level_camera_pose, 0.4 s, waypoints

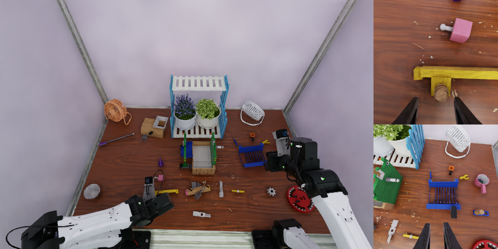R 329 643 375, -10 67 73, 99 0 13, 18. L -155 844 263, -7 83 55, 99 1 10, 46. Camera 882, 0 77 63, 100 0 0
R582661344490567573599500513018 L461711316493583555599501510046

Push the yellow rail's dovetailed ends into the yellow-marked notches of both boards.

L462716318494584554600501509047
